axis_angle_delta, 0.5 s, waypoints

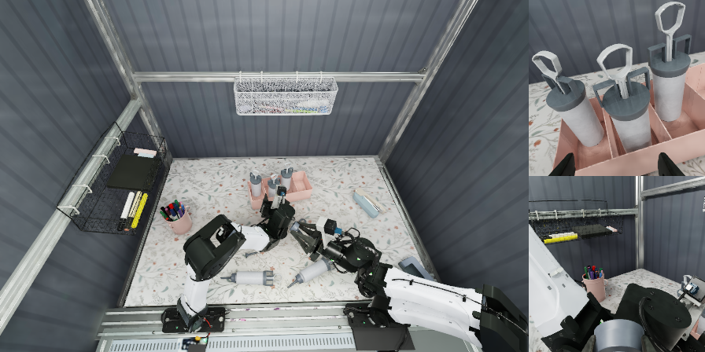R 194 -32 266, 55 83 10, 83 -55 -4, 31. L 407 28 130, 97 6 -23, 1 -98 -22, 59. Camera -127 74 900, 64 -1 -77, -2 -100 0

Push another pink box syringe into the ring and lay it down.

right position: 1.4 -1.2 -0.5; rotation: -0.52 -0.03 -0.85 5.6; gripper: 2.0
left position: 1.2 -1.6 -2.5; rotation: -0.74 0.16 0.65 15.9; gripper: 6.0
